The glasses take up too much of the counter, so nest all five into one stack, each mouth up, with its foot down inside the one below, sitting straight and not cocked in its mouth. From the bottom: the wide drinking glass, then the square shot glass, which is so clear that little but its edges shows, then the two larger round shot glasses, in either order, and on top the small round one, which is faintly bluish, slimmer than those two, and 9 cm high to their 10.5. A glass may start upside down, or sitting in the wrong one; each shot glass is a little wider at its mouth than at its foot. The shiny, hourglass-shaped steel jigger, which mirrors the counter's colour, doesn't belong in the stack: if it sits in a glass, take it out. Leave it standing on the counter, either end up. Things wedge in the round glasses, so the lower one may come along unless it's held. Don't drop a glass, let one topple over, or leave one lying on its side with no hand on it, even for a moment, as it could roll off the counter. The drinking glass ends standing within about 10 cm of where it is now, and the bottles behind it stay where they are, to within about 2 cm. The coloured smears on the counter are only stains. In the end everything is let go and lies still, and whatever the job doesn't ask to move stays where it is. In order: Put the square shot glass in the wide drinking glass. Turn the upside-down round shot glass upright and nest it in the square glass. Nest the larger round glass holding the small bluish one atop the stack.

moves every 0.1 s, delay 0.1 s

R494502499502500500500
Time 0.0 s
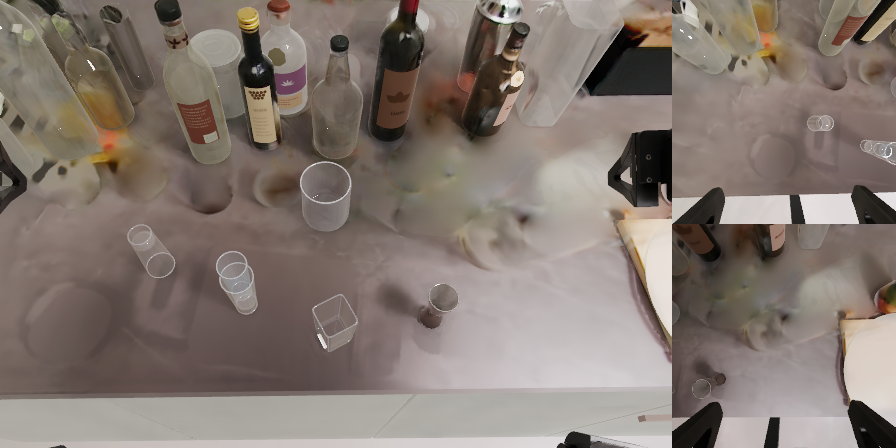C561 R588602325499587550600500502092 L413602319499587550600500502092

R489504499504500500500
R478509492505499501500
R470507487507497501500
R470505485508497501500
R471505486508498501495
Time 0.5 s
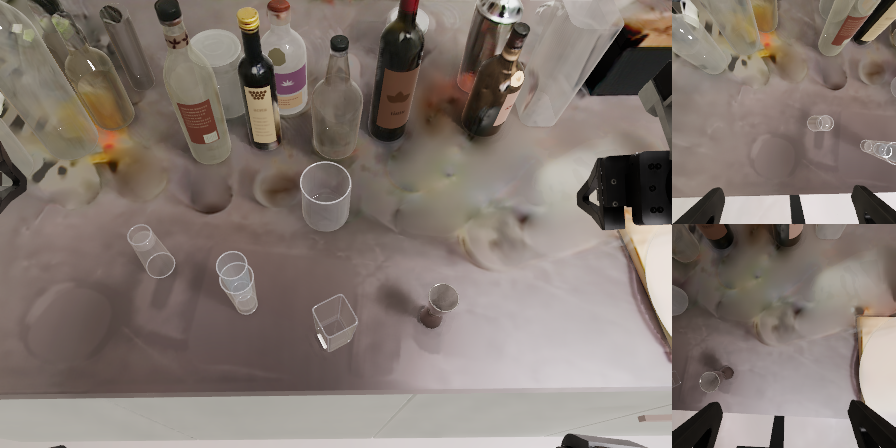C561 R580608321495587549600502508092 L413602319499587550600500502092

R471508487507498501495
R468511487507497501500
R477506491507499501500
R477506492508500501500
R476506492508501501500
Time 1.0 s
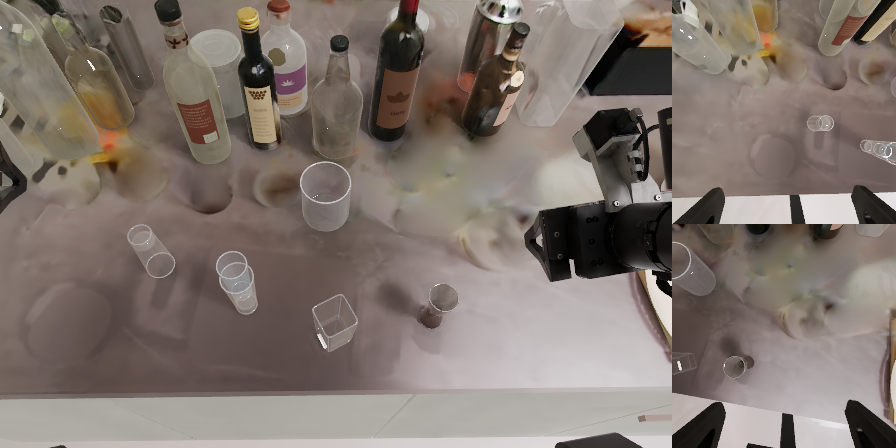C561 R567615314489585551598502519088 L413602319499587550600500502092

R469510489508499502500
R479504493507502502500
R480504495508503503500
R477505495509503503500
R469510490509501503500
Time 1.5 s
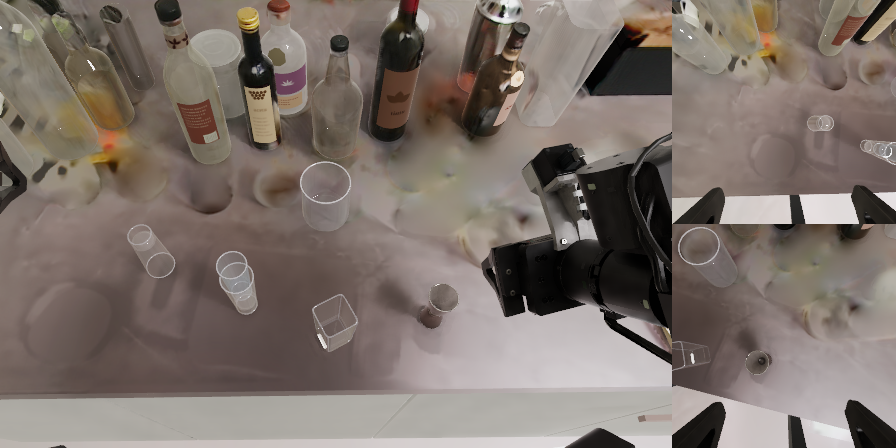C561 R555620308484583553596501527088 L413602319499587550600500502092

R479504494508503503500
R479503497509505505493
R477503498510505506493
R468507493510502506500
R477502497509503505500
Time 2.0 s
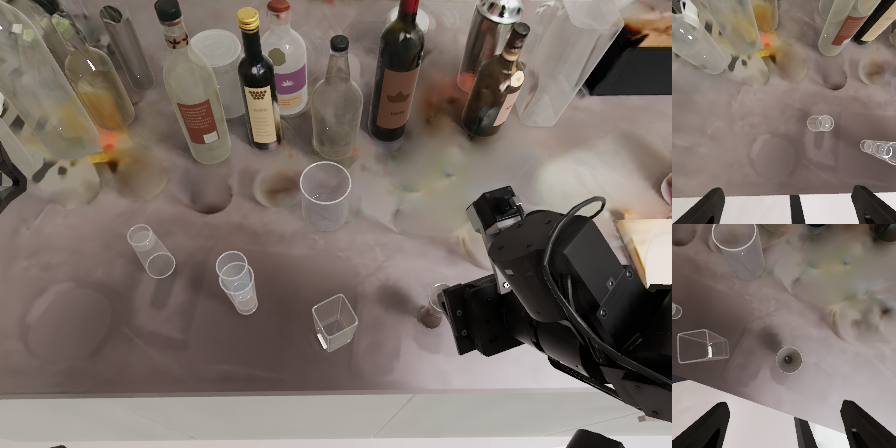C561 R542627302480581555594500534081 L413602319499587550600500502092

R478502498508504505500
R474506496508502505500
R467513491507499504500
R474510494506500503500
R473506496507501505500
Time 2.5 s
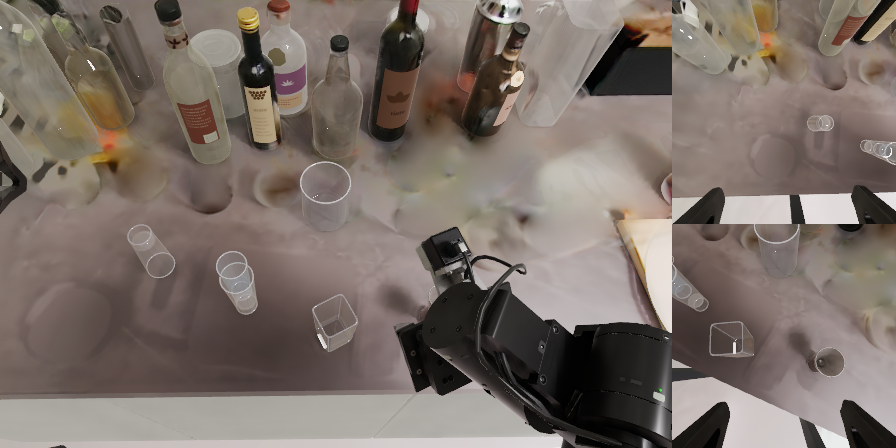C561 R531633295474578557591500542081 L413602319499587550600500502092

R470505495507501506500
R464510491507499505500
R471507495506500505500
R470508501507500506494
R470508506507500507494
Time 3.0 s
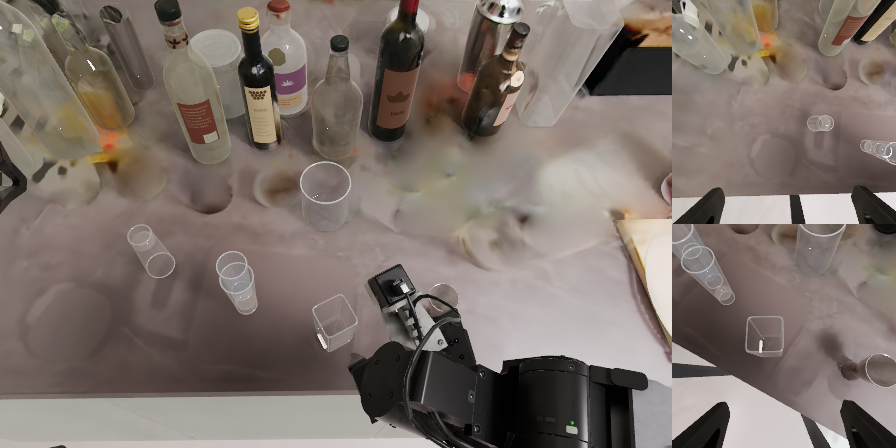C561 R519638290468575558588500548080 L413602319499587550600500502092

R468510506506499507500
R475506506505499506500
R483504509505500505500
R489505511504500503500
R493508512504500500500
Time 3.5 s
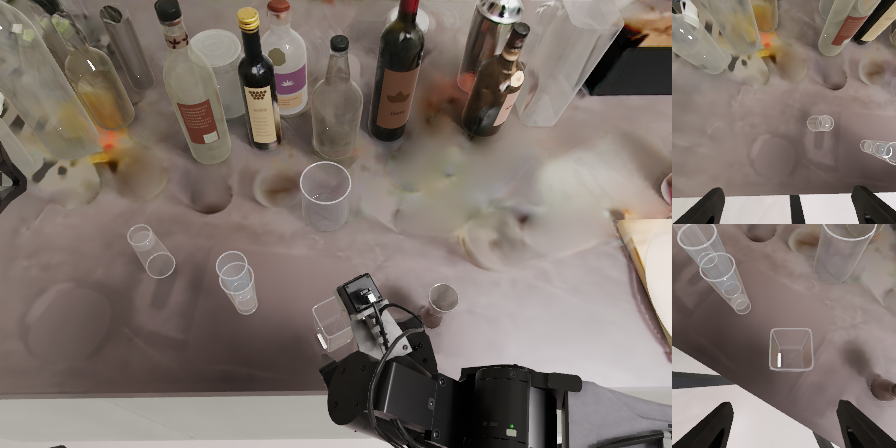C561 R510644291463572559587504549076 L413602319499587550600500502092

R495509511503500499500
R496507510
R498506508502500499500
R500506507
R501507506501501498500
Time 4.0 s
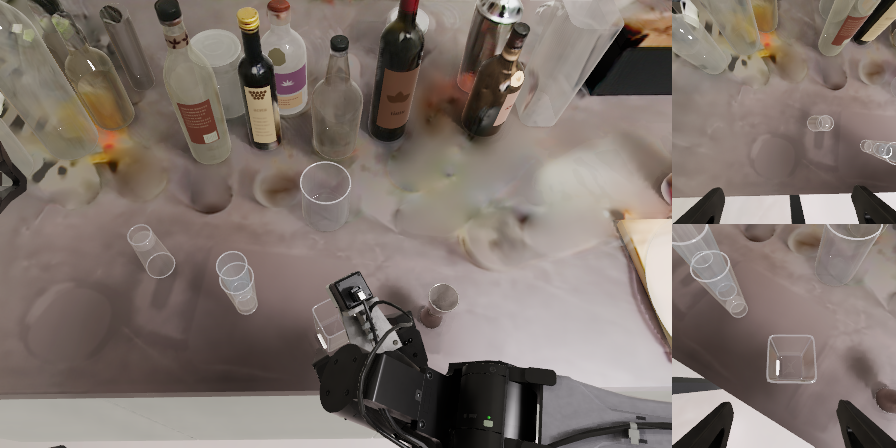C561 R509647294464571560587502549076 L413602319499587550600500502092

R502508506500501498500
R502506505
R501504504
R501502503
R500501503
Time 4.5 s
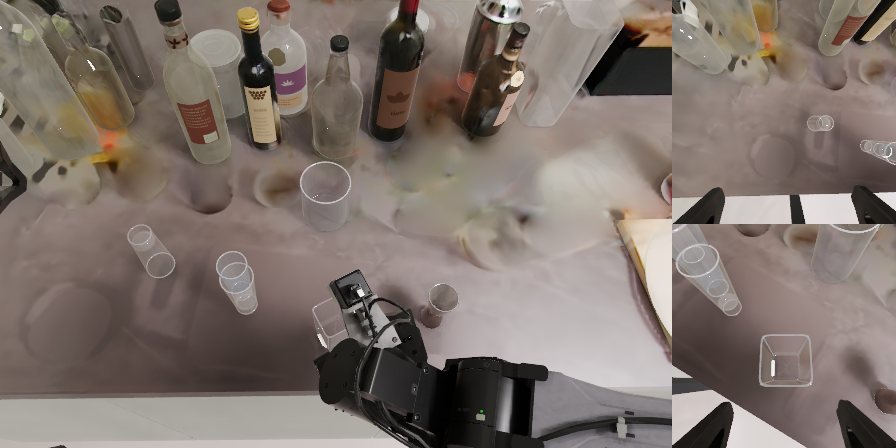C561 R510649295466572560587501549076 L413602319499587550600500502092

R500501503
R500501502
R500502502
hold
hold
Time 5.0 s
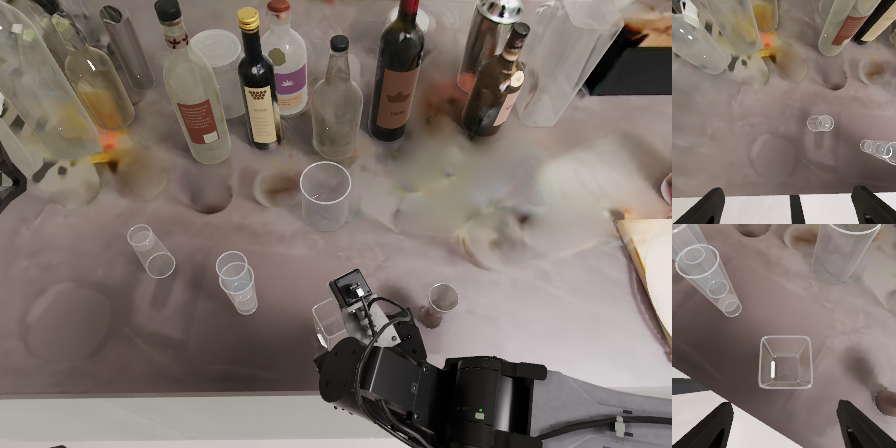C561 R510649295466572560587501549076 L413602319499587550600500502092

hold
hold
hold
R495501505
R490503509501499501500
R486507515
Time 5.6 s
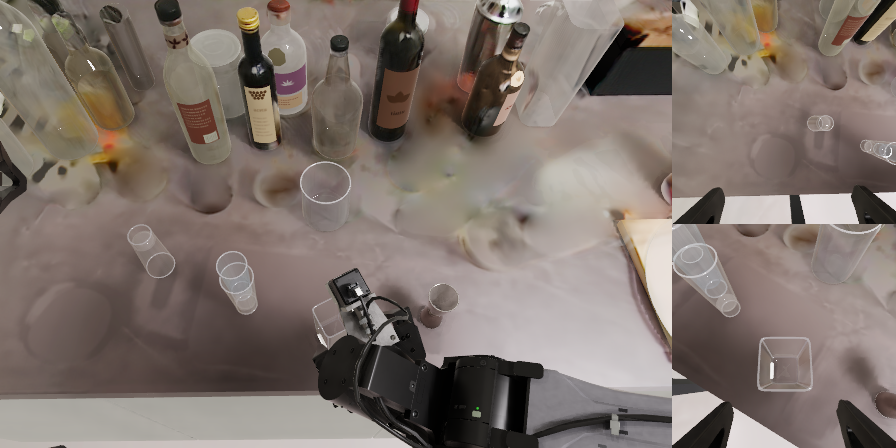C561 R509650296467572561587500549076 L413603319499587550600500502092

R482507519501498503500
R484508519501498503500
R485508517501498503500
R489506512500499502500
R493506508
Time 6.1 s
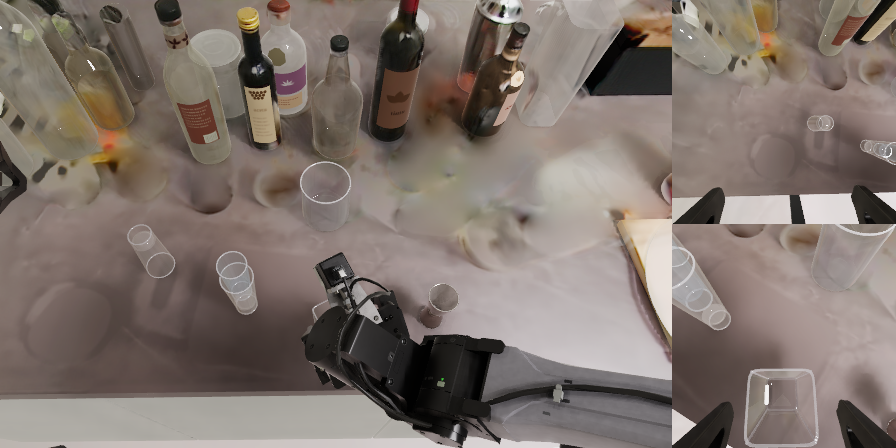C561 R506656303467572561588499548076 L413603319499587550600500502092

R495503504499499501481
R496499502500499501481
R496499500500499501490
R496499499
R496499499
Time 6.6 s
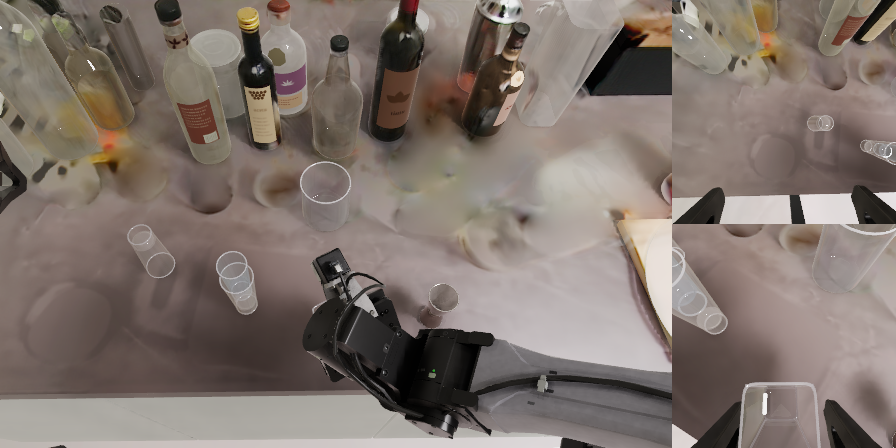C561 R505657305467572561588499548058 L413603319499587550600500502092

R497499499
R497499499499499501460
R497499499500499501460
R498499499500500501460
R498499499500500501460
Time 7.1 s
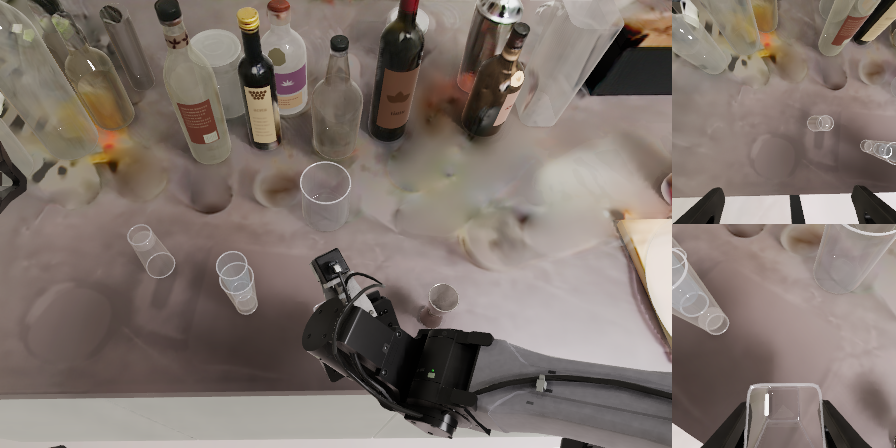C561 R505657305467572561588499548049 L413603319499587550600500502092

R499499500500500501460
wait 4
R501493499499499498490 L502503506504500500500
R503487498499498496490 L505505511509500501500
R501474505500496497490 L510513512512501500494
R498461513502494499490 L516513511516501500494
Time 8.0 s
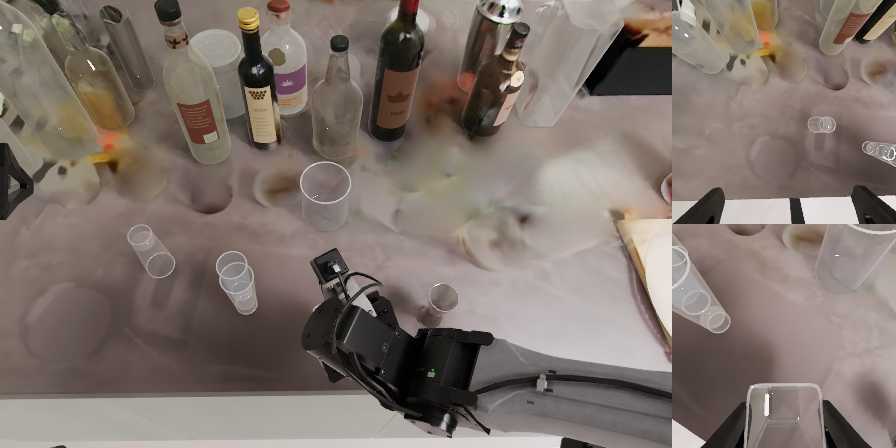C561 R505657305467573560587499549049 L413606320499586550600499502091

R496455517504494502490 L515509511517501500500
R497452524506493504490 L516510511517501500494
R497452526507492504490 L516512512517501500494
R497452531508492505490 L519518510516501500500
R496457524507493504490 L514510509515500500500
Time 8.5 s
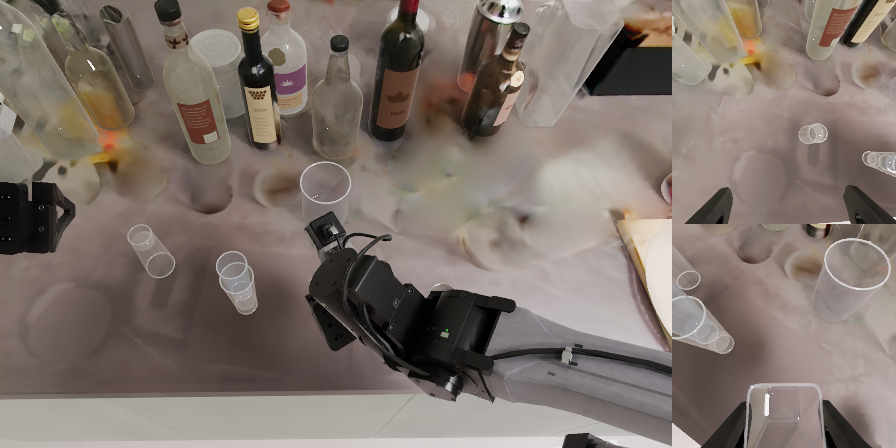C561 R503647313463571560584499554049 L421618320502580559600499497081

R496455524507493505490 L514509509515500499494
R495453526508493506490 L516511509515500499494
R496449532508494507490 L520519506514502499500
R496458525507495505490 L515511506512501499500
R495459524507494505490 L510508509511500499500
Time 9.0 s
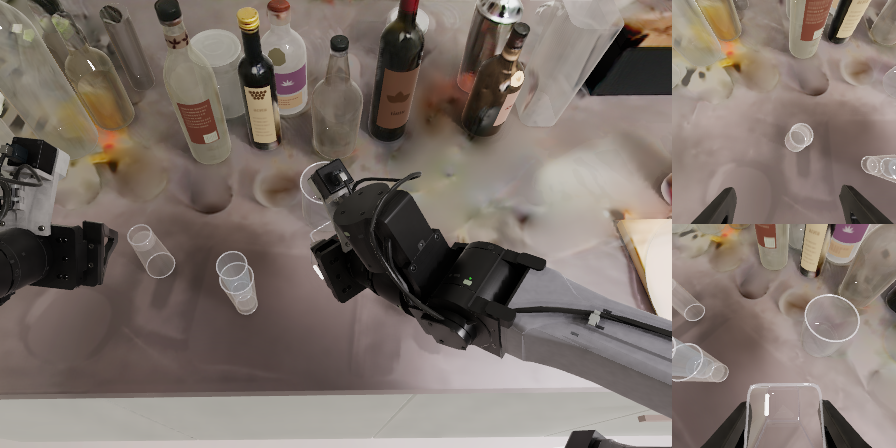C561 R503635324456565562582500558049 L428631319506575566600500491075

R494462526506493504490 L509507512511500498500
R496459533506494505490 L512516511509501498500
R496465526506495504490 L509510509508501499500
R496466525506495504490 L506505511507500499500
R496467527506495504490 L504502513507499499500
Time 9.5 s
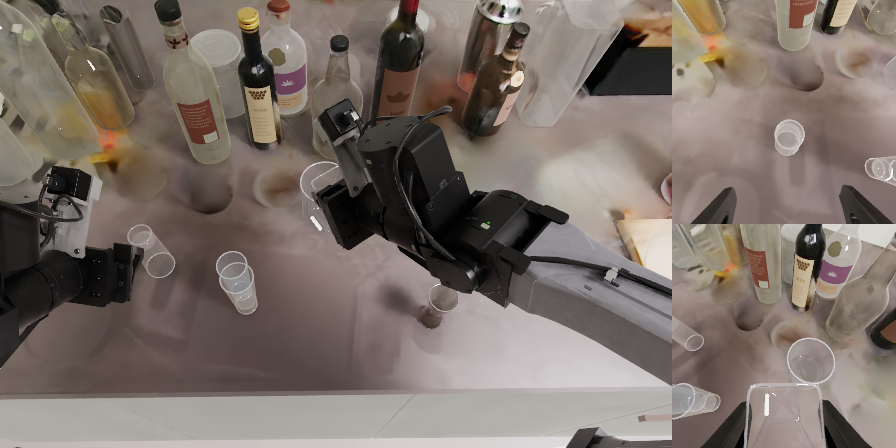C561 R503625336451559564580500560049 L432640319508573568599500488075

R496463536506496505490 L504508512505499499500
R498466530506497504490 L503509510
R497478529504498503490 L502509508501499500500
R497490527503498502490 L502506506501499500500
R498496530502499501490 L501507505500499500500
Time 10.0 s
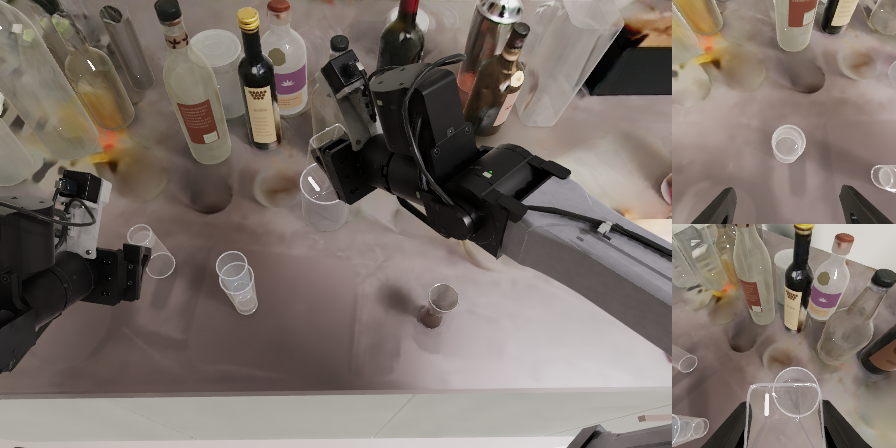C561 R503619347449556565579500561049 L433644322508572569599500488075

R499493523 L501506503
R496489515504499502490 L501503503
R494487509504499503490 L501500503
R494489509504499503490 L501499504
R494492509504500503490 L501499504
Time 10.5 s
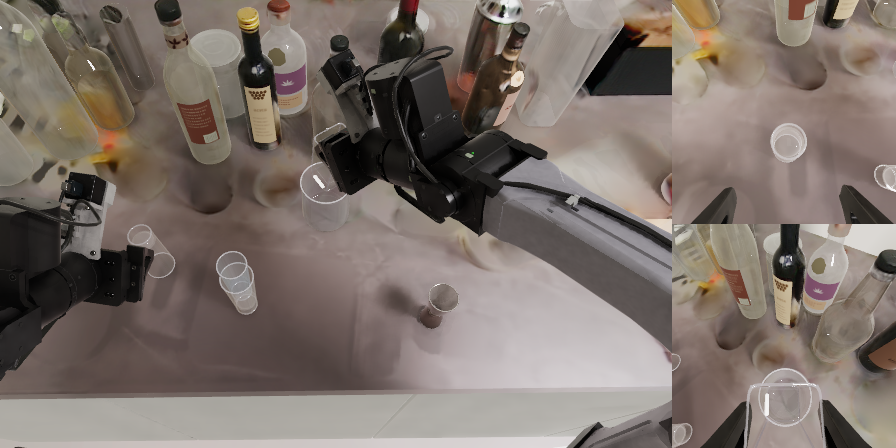C561 R504625353452560564580500560049 L433646322508573568599500488075

R495491509504500503490 L501499503
R495491508504500503490 L501500502
R496493507503500503490 L500500502
R496495506503500503490
R497496506503500502490
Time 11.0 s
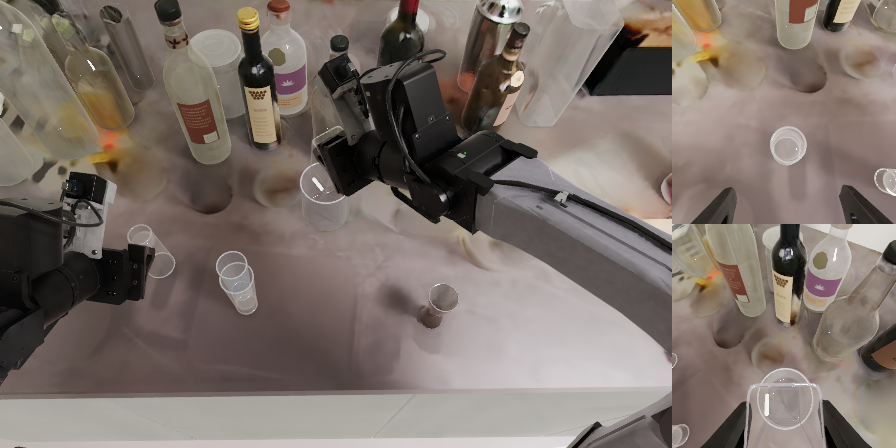C561 R503627353452561563580500560049 L433646322508572569599500489075

R497495505503500502490
R498495505502500502490
R498495504503500502490
R498494504503500502490
R498494504503500502490
R498494504503500502490
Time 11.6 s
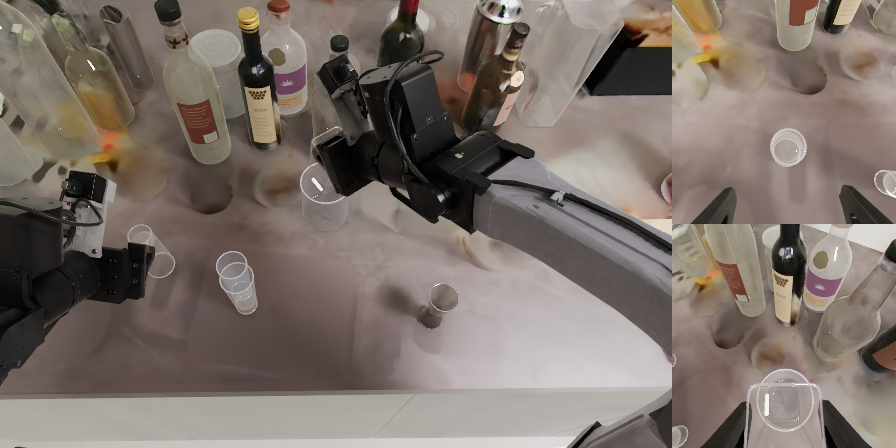C561 R503628354452561563580500560049 L433646323508572569599500489075

R498495504502500502490
R499496503
R500498502
hold
hold
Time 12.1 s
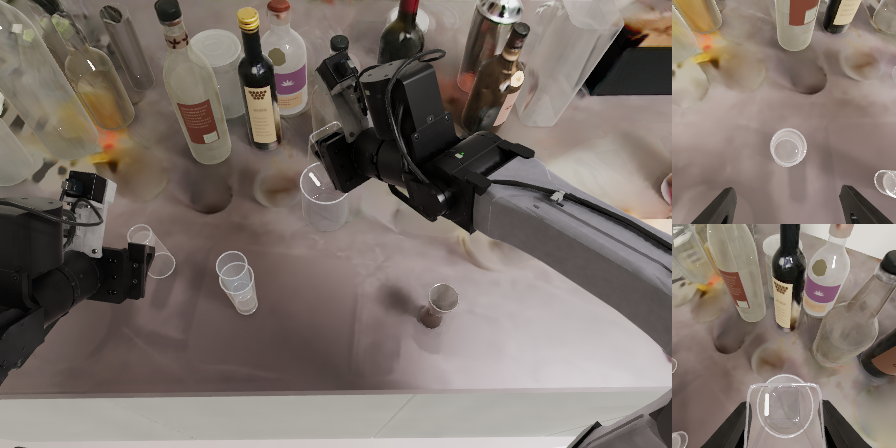C561 R502626355451559565580500560049 L433646323508572569599500489075

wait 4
R499504501500499499490 L502502507501501500500
R498508502 L503504515
R498513503499499497490 L504510522
R498516503498499497490 L505513527
R498518502497499497490 L505512526502501499500
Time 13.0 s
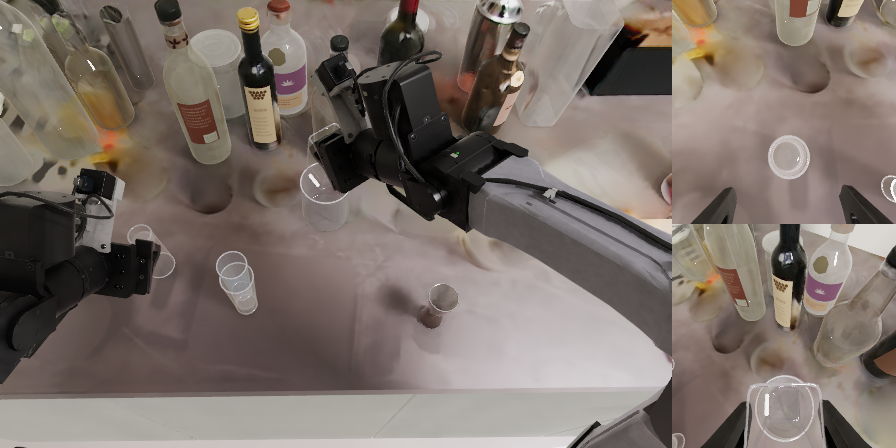C561 R502629356451560564579500561049 L434650326507574567599500489075

R498519502497500497490 L504513524
R498521502497500497490 L503510517501500500500
R498523503496500496490 L503508512501500500500
R498526503496500496490 L502503507
R498527503496500496490 L501499505
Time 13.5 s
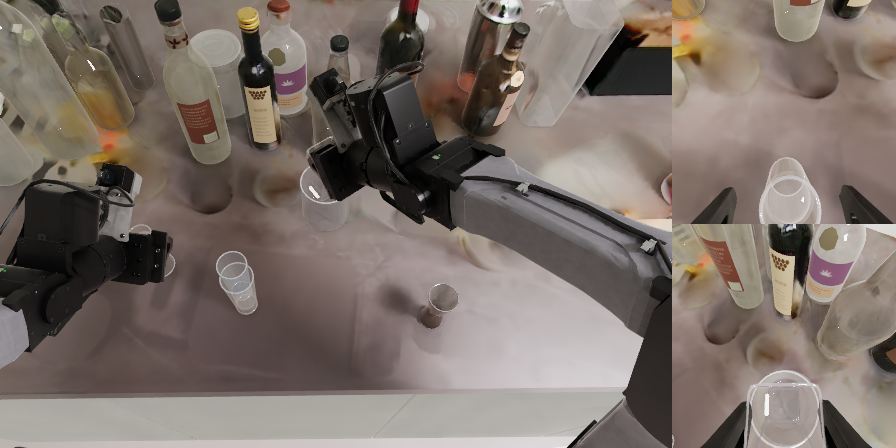C561 R501638357453565560579500561049 L435657332507576565599500489075

R498525503496500496490 L500497504
R498524503497500497490 L500498503
R498524503497500497490 L500499502
R498522503497500497490 L501499502
R499519501497500497490 L501500501500500499478
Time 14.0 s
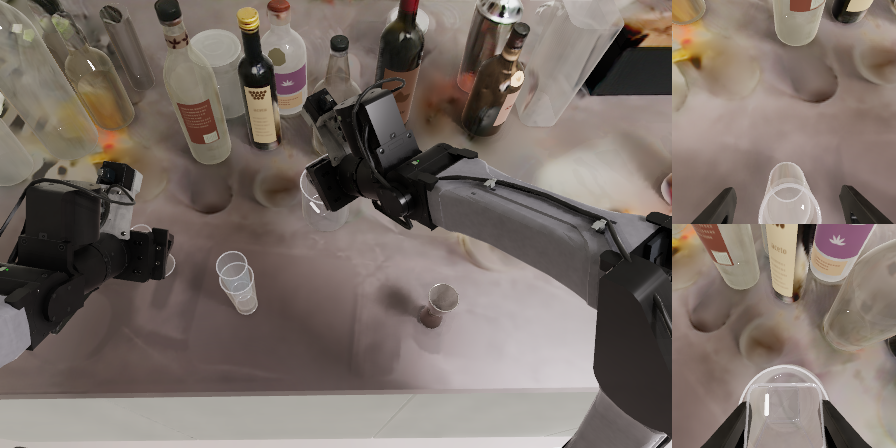C561 R500648358456570556579500561049 L435656333507575566599500489075

R500515500498500497490 L500500500500500500478
R500507500499500498514 L500500500500500500460
R500503500500500499507 L500500500500500500460
R500501500500500499506 L500500500500500500461
R501503498 L500500500500500500464
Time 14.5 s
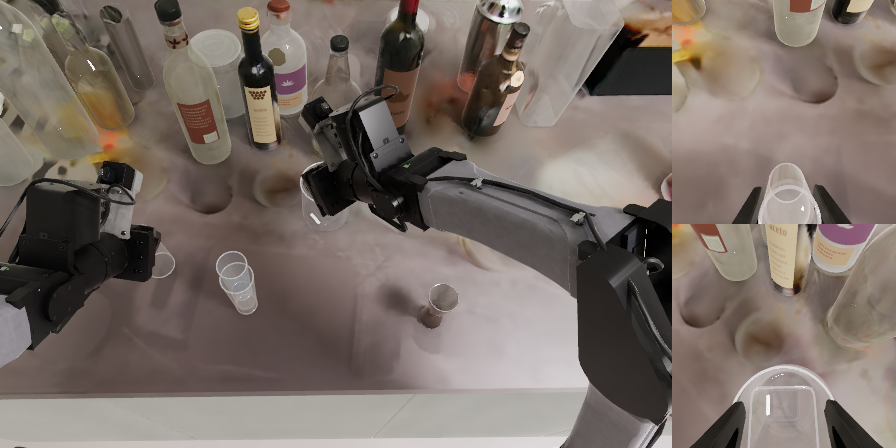C561 R500652359457571556579500561058 L435657333507575566599500489037

R502505497 L500500500500500500464
R503505497498500498500 L500500500500500500464
R503505497498500498500
R503505497498500498500
R503505497498500498500
R504500494496500497500
R506495491495500496500
R507479488496500499508
R507463486498501503508
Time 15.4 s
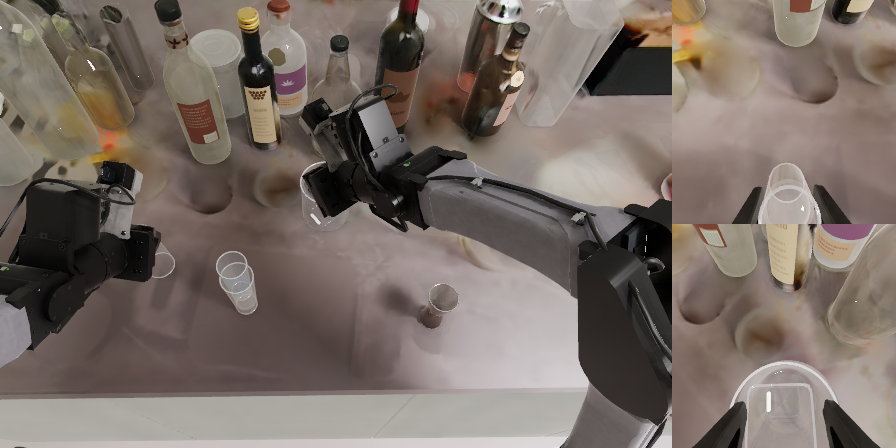C561 R500653358458573554579500561058 L435657333507575566599500489037

R506457487500501505505
R505451484500503513500 L500496495497500499490
R504454481499506520500 L500492490494500499490
R505463477496508524500 L505478487493499495490
R505473475494508525500 L510464485492499491490
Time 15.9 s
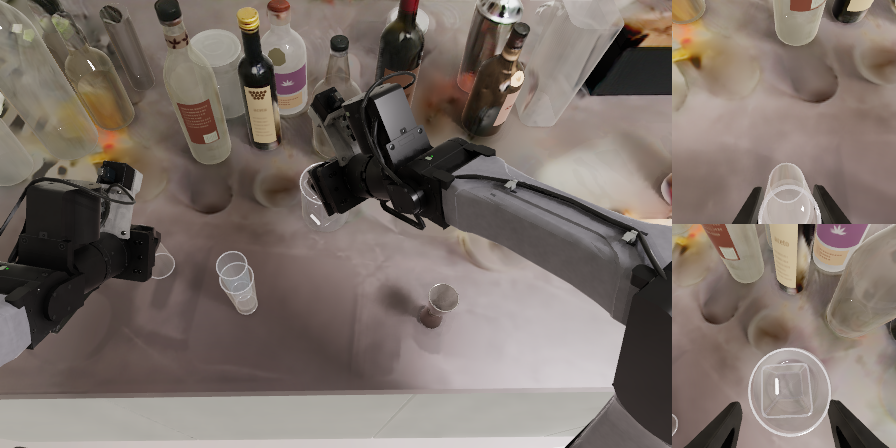C561 R503644352455572553580508559064 L435656333507576565599500489037

R500476483495507522500 L511461488495499490490
R498474486497506521505 L514454490498499487490
R498472488498506521505 L517454489498499485490
R500472485498506521500 L520450488497499483490
R499473490499505518500 L517456490498499486490
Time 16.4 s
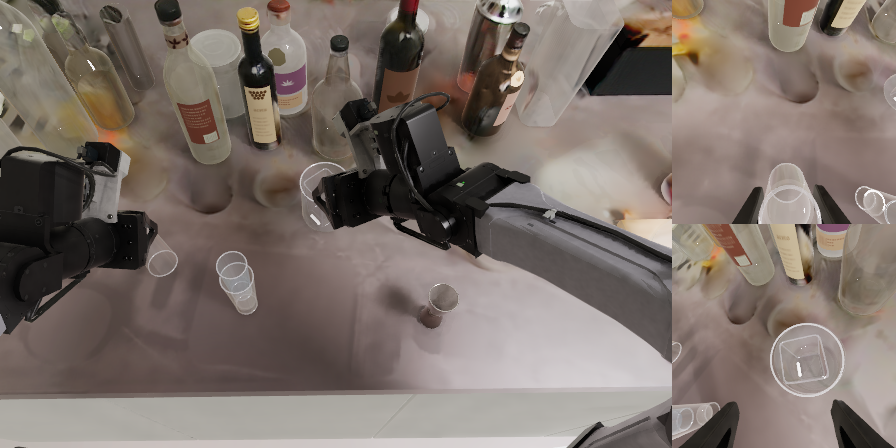C561 R505642345446567550582528551068 L438645331514578561599488493037

R499472490500505519500 L518455490499499485490
R499473489499506519500 L520454488499500485490
R501474486498506520500 L522447488500500483490
R500473490500505518500 L520451490502500485490
R500472489500505519500 L521451490502500484490
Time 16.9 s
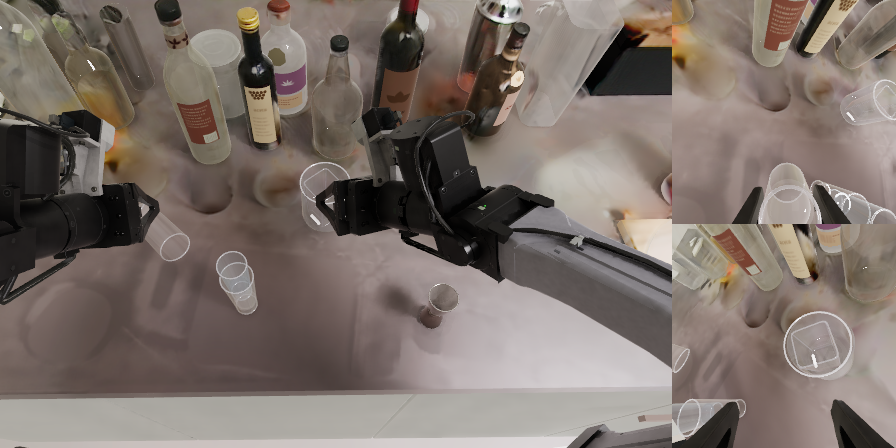C561 R506639340439561551579543543068 L442631331523575562596472497037

R500472487499506520500 L523451489502500482490
R501472485498506521500 L524448489502500481490
R502469483498507524500 L528444490504500477490
R502468480497508527500 L531443489505500474490
R501471485498506522500 L525455489504500479490
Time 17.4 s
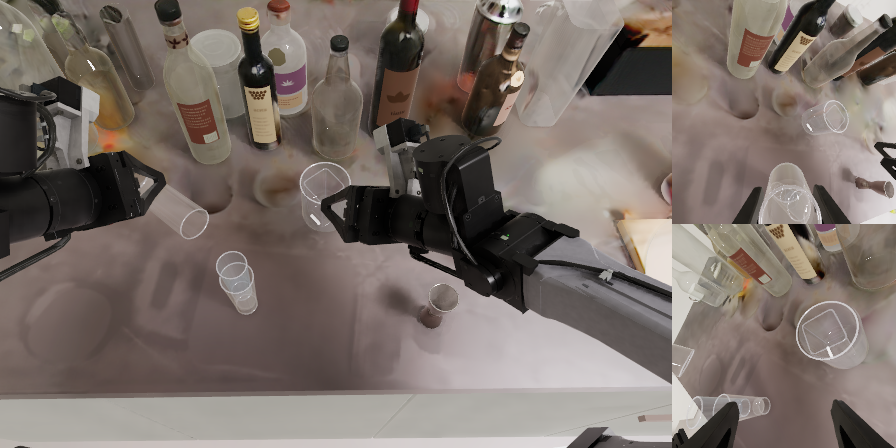C561 R508636335434553553574558534068 L449618330535568565589454501037

R500470484498506524505 L526458490506500478490
R499468482498506526505 L528458492507500475490
R502470476496507528505 L532460491509499471490
R502466475496508530500 L533467490508499470490
R500464475496508531500 L533474489507499469490
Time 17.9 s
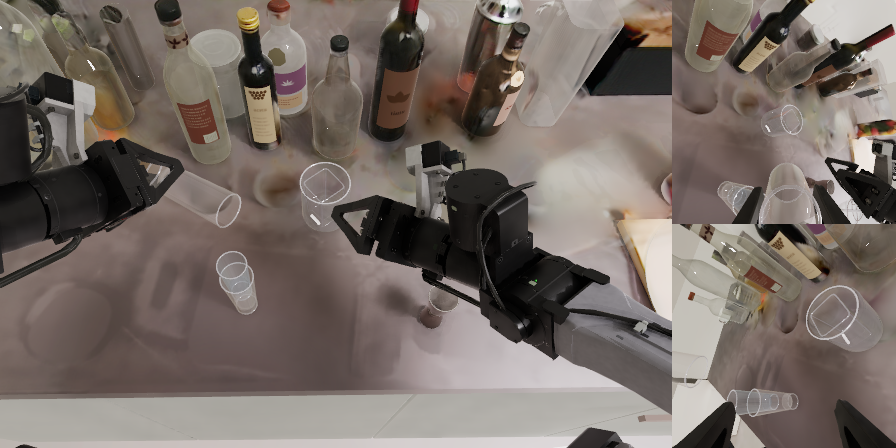C561 R511633328429542556561576522074 L457610328548556567574433503037

R502466475496508530500 L532472491507499468490
R504467477496509530500 L531470492508498467490
R506468478496510530500 L530467492509498467490
R507468479495512530500 L529468492510498467490
R509467481494513531500 L526469493511496466490
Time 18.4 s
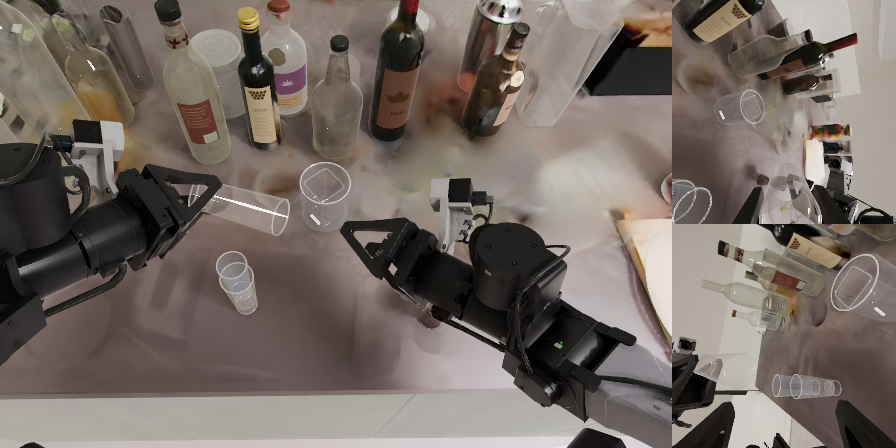C561 R512627317423525559538592510074 L469613323562539568548412506037

R511467485495513531505 L524472493511495466490
R513469488495514530505 L522473493511495466490
R512474489496512525500 L519473493510495469490
R510476490498509521500 L515472494510496472490
R509480494499507516500 L510469497510496477490
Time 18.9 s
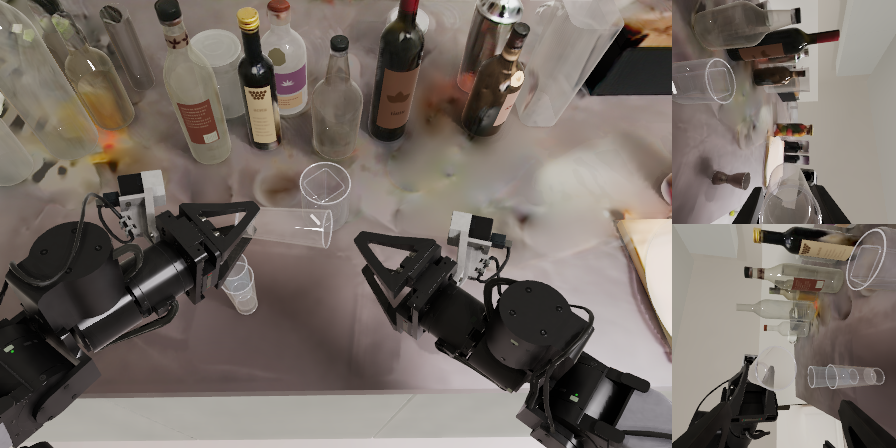C561 R513622310426511566513599499079 L480618319568519570519402507037

R507483496500505512500 L507475499509497482490
R505486495501503510500 L506479499507497486490
R504487494502501508500 L506484498506498489490
R504487494502501508500 L505485498506499491490
R504487495502501507500 L503486498505499493490
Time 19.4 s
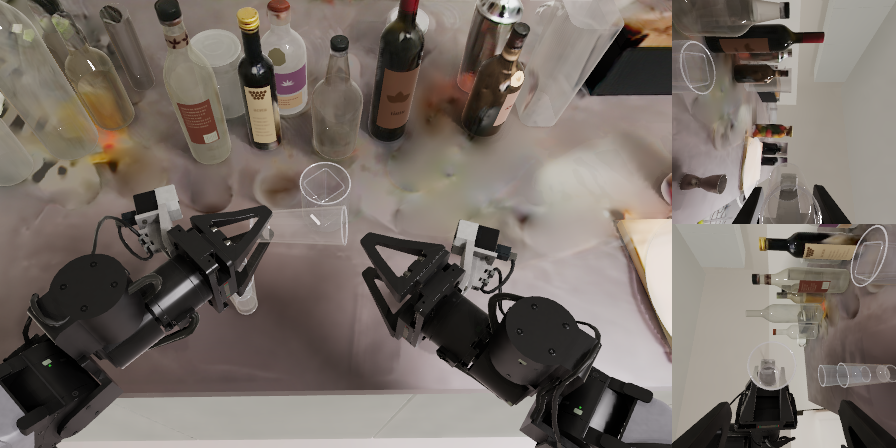C561 R514620309428507569507600497079 L484619318569508572505400506037

R504488496502501507500 L502487498505500494490
R504489497502501507500 L503489497504500495490
R504489497502501506500 L504492497504501496490
R504488497502501506500 L504493496503501497490
R503489497502501506500 L503490497504501497490
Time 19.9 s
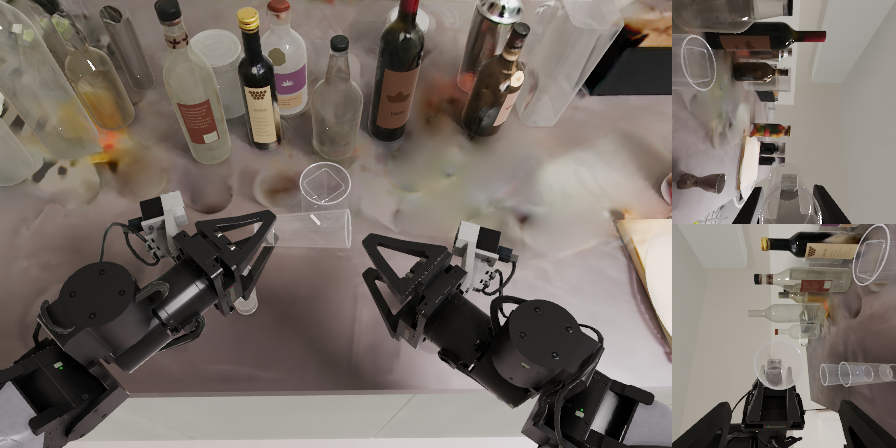C561 R514620308428506569505600497079 L485620318569507572504400507037

R502493498501501504500 L502487498505500497490
R501498500 L501486499505500497490
L501486498505500497490
L501486498505500497490
L501486498505500497490
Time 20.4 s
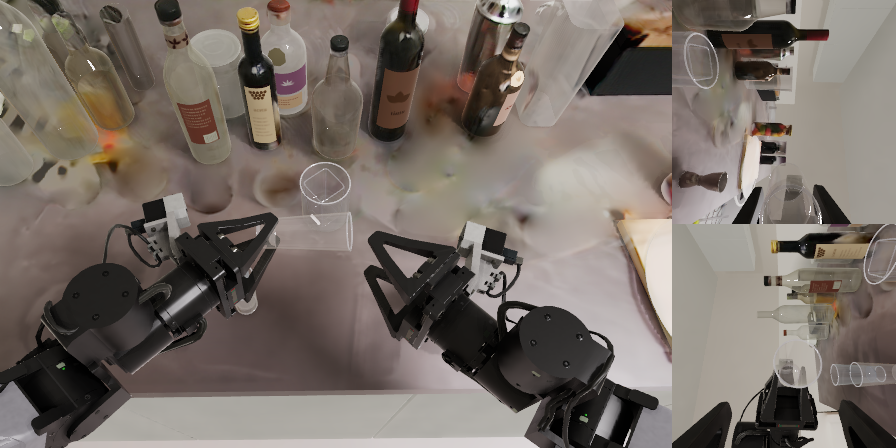C561 R515617308428502569501600498079 L485621317569507572504400507037

L501487499504500497490
L500489499504500498490
L500492500503500498490
L500494499
L500496499
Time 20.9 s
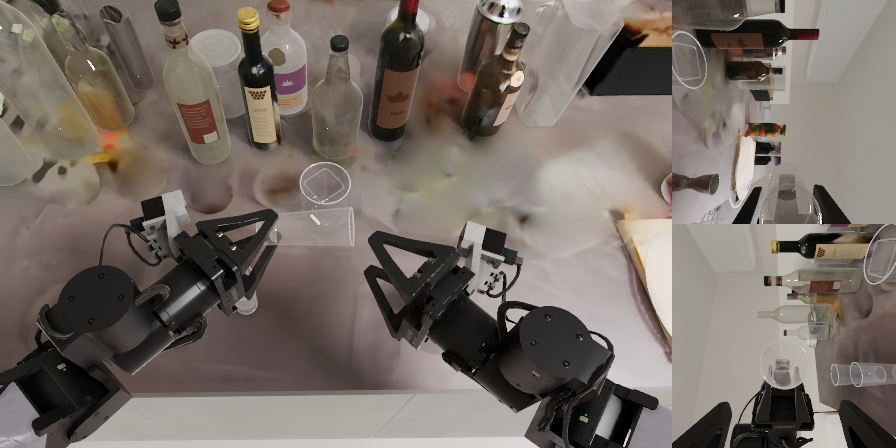C561 R515617308428502569501600498079 L486618317569503572501400504037

hold
hold
hold
L501500498500498501490
L502500496500496500490
L508501489500496500490
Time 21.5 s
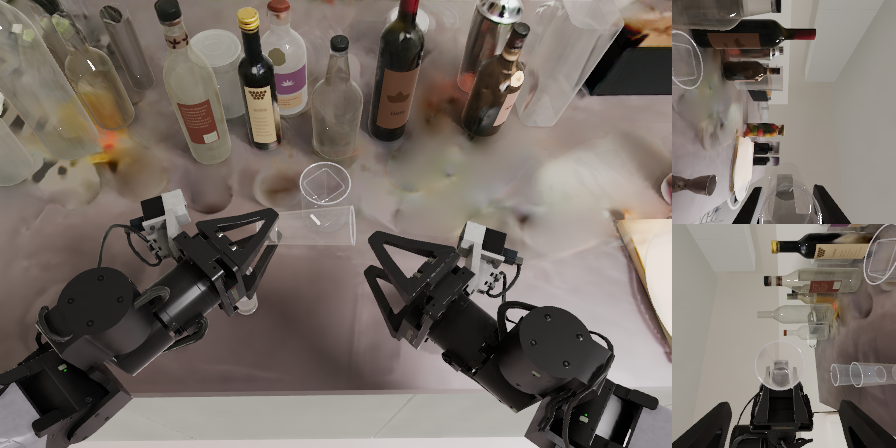C561 R515617308428502569501600498079 L486617317569502573500400503037

L512502486500496500490
L513504484500497500490
L512504485500497501490
L509505489499498501490
L509506492499499502490
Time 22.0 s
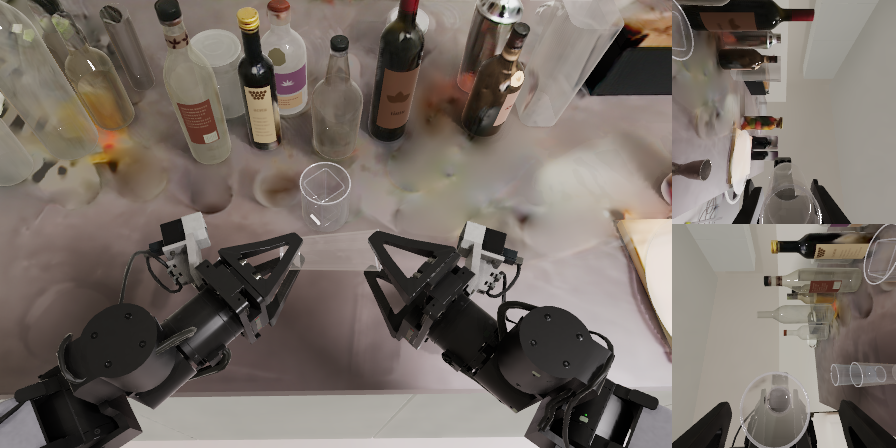C561 R515617308428502569501600498079 L493617309570501572500400501037

L504507498
L502506501
R499500500500500500478 L501507503
R499500500500500500478 L501507503
R500500500500500500488 L502507502
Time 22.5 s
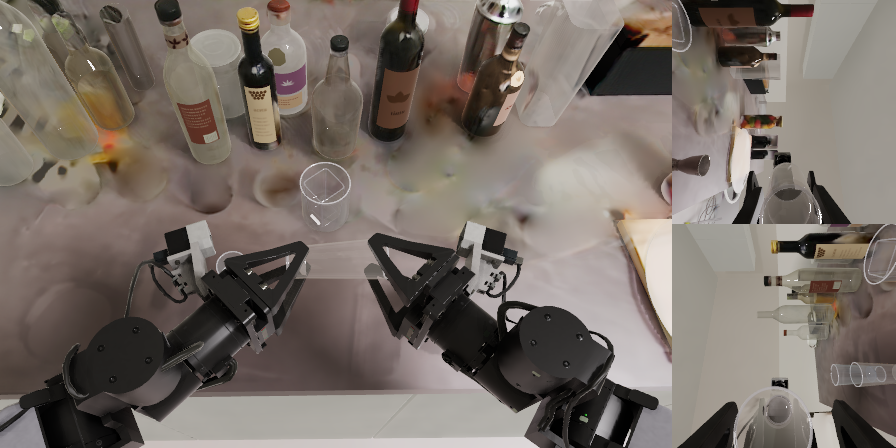C561 R515617308428502569501600498064 L495617307569501572500400501037

L502507502
L502506502
L501503501
R500500500500500500460
R500500500500500500460
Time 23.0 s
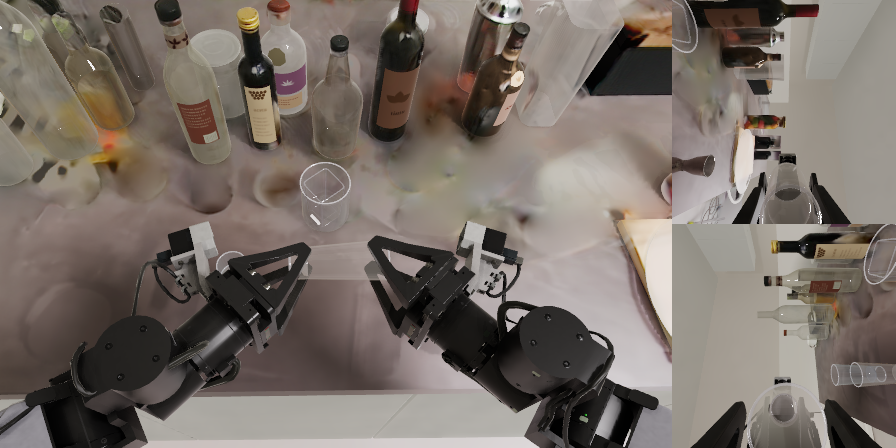C561 R515617308428502570501600498051 L495618307569502572501400502037

R500499500500500500460
R500499500500500500460
R500499500500500500460
L500501500500500500540
L500501500500500500540
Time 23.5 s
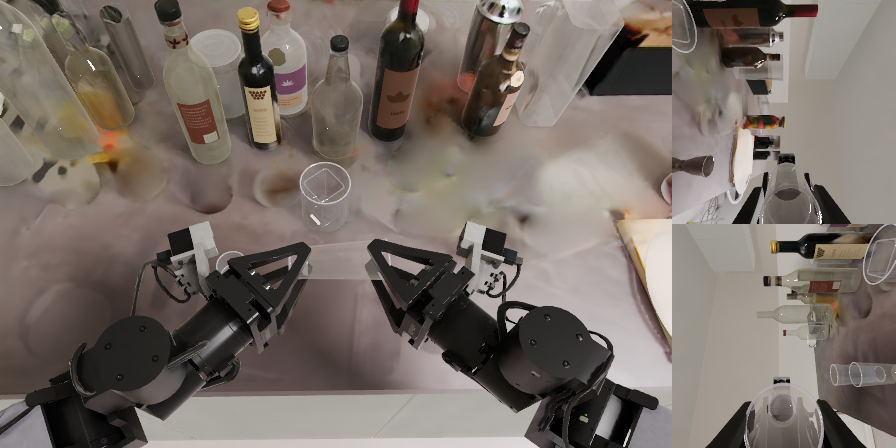C561 R515618308428502570501600498045 L495618307569502572501400502039

L500501500500500500537
R500497500 L500502500499500500506
R500496500 L500502500
R500496500 L500502500
R500496500 L500502500
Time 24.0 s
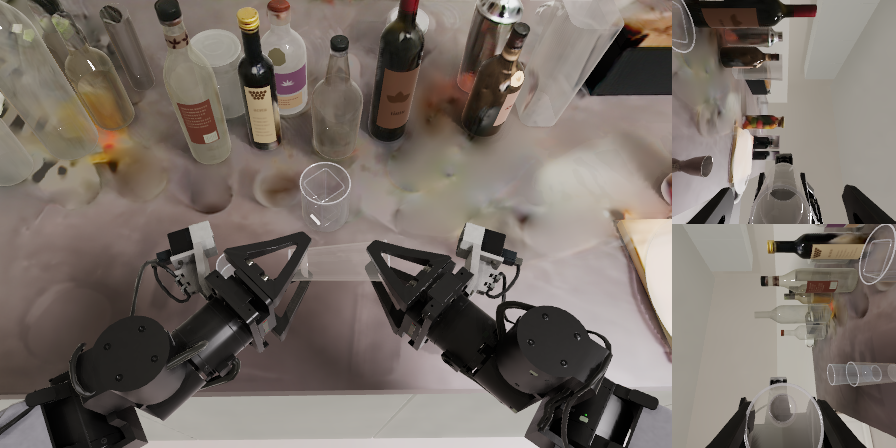C561 R515618308428503569502600497045 L495618307569502572501400502079

R500496500 L500502500
R500496500 L496506500499504502500
R500496500 L493509499498507504500
R500496500 L480511504499507506500
R500496500 L469513507499506509500
R500496500 L471515505499506510500
R498498501503498497490 L481516498501507516500
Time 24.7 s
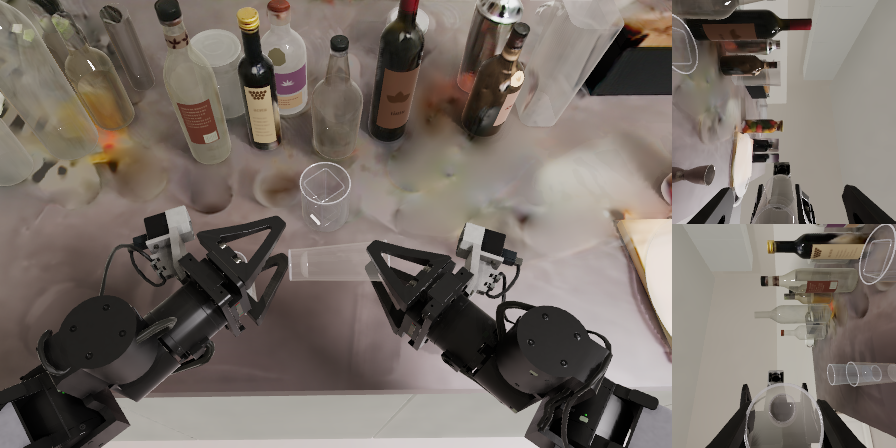C561 R515618308428503569502600497045 L487616312568501573501400500079

R496500501505496492490 L490519493503509522500
R494500505508494486490 L492518491504510526500
R493500508509493481490 L491511492506510527500
R491502513510493477490 L493503491508511526500
R490506514511492474490 L493500490509511526500
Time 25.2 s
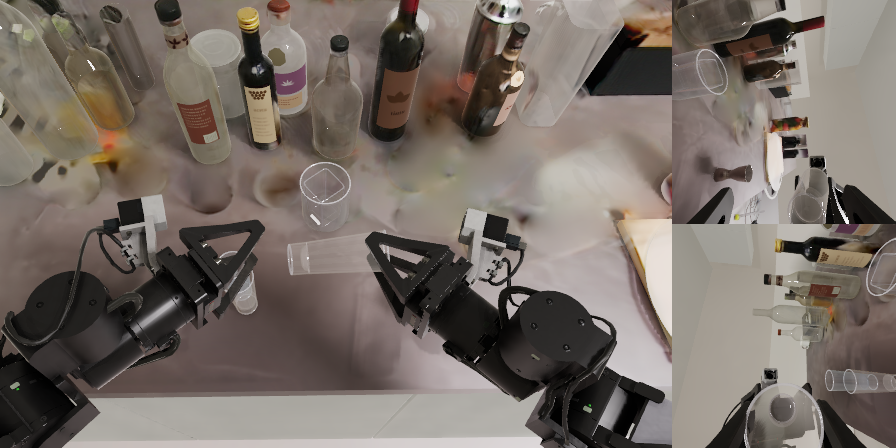C561 R515616310427504568511599505045 L480620312570514570524403495079

R491508515511492472490 L492503490508511527500
R492509515511492472490 L491504490508511527500
R492508515511492472490 L490504490508511527500
R492509516510492472490 L489505490508511527500
R493511516510492472490 L489505489508511527500
